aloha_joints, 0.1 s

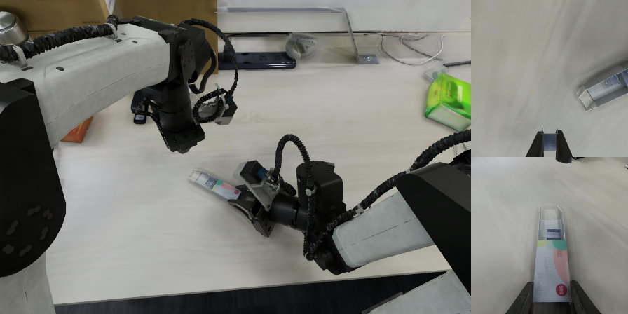R joints 16 98 12 52 -35 -20, 269 -50 17, 49 74 -46, 83 -56 -1, 31. L joints -26 118 96 -66 0 42, 363 56 70, 3 -1 -100, -92 -39 -3, 11. Camera 44 1 543, 52 -9 -85, -9 -99 5
[-0.450, 2.062, 1.678, -1.150, -0.001, 0.726, 0.12, 0.288, 1.710, 0.206, 0.914, -0.603, -0.353, 0.33]

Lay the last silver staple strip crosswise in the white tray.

[-0.515, 1.967, 1.618, -1.139, 0.007, 0.397, 0.06, 0.288, 1.710, 0.206, 0.914, -0.603, -0.353, 0.30]
